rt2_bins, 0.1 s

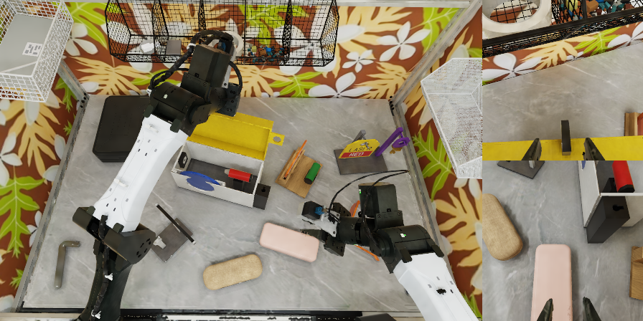R 239 -166 156, 26 67 -70, 95 -32 5, 26. L 528 30 294, 71 -24 -66, -31 -95 2, 34. Camera 66 -2 834, 46 -1 -89, 1 -100 1

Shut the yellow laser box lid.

0 128 128 128 128 128 128 183 128 128 128 129 128 129 161
